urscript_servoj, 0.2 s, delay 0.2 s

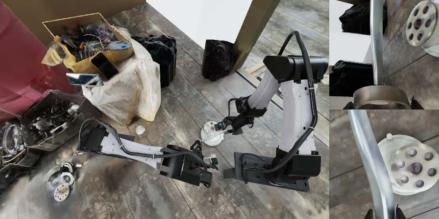R joints 7 153 48 9 -16 -104, 227 -234 195, -11 28 -95, 94 35 -1, 21. L joints -95 185 95 19 -74 6, 126 -89 183, 95 -19 -24, -28 -19 -94, 54. Camera -78 11 1001, 44 14 -89, 17 -98 -7
servoj([0.1181, 2.6660, 0.8457, 0.1580, -0.2790, -1.8144]) # right
rq_move(198) # right
servoj([-1.6661, 3.2256, 1.6566, 0.3295, -1.2945, 0.1108]) # left
rq_move(105) # left

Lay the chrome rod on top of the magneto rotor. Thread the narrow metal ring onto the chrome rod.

rq_move(255) # right
servoj([-1.5844, 3.2761, 1.8793, 0.4022, -1.2516, 0.3779]) # left
rq_move(217) # left
